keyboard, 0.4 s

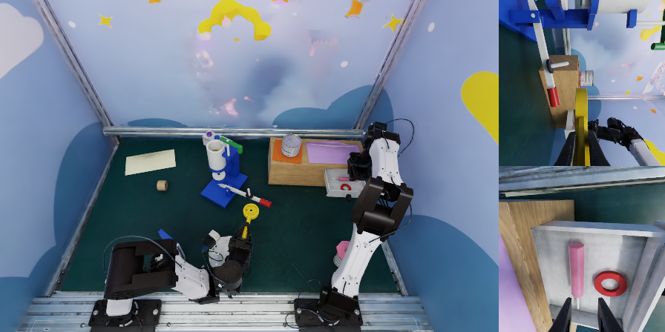R 404 735 563, -1 98 20, -3 20 -98, 26. L 5 726 345, 23 0 97, 0 -100 0, 13. Camera 880, 2 77 63, 100 -2 0

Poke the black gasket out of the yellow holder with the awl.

R> d1 r2 s2 i1 q35 l9 z14 L> x13
